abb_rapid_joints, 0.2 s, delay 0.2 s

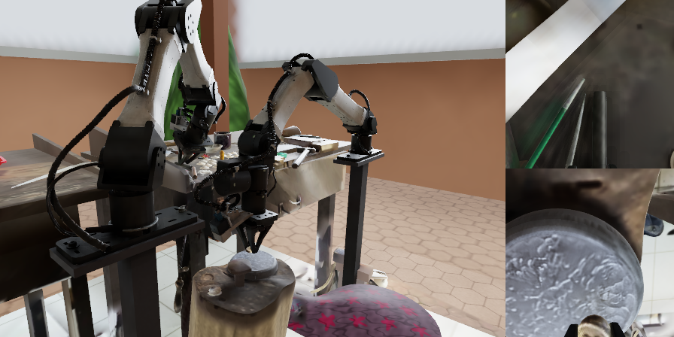R joints 86 156 111 -42 0 2, 36 90 40, 1 6 -100, 99 -10 0, 19. L joints -55 127 87 -27 -28 -44, 343 41 196, 58 -1 -81, -9 -100 -5, 18. Camera -448 643 407, 64 -73 -23, -75 -66 0
T_ROB_R: MoveAbsJ [85.7,155.6,110.9,-41.7,0.4,1.6], vmax, fine, tool0;
T_ROB_R: g_MoveTo 18.8;
T_ROB_L: MoveAbsJ [-55.3,127.1,86.8,-26.9,-28.0,-44.1], vmax, fine, tool0;
T_ROB_L: g_MoveTo 18.3;

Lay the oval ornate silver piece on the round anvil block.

T_ROB_R: MoveAbsJ [86.4,156.4,110.9,-40.4,0.3,2.1], vmax, fine, tool0;
T_ROB_R: g_MoveTo 12.6;
T_ROB_L: MoveAbsJ [-54.5,128.0,86.0,-23.2,-26.6,-42.7], vmax, fine, tool0;
T_ROB_L: g_MoveTo 17.9;
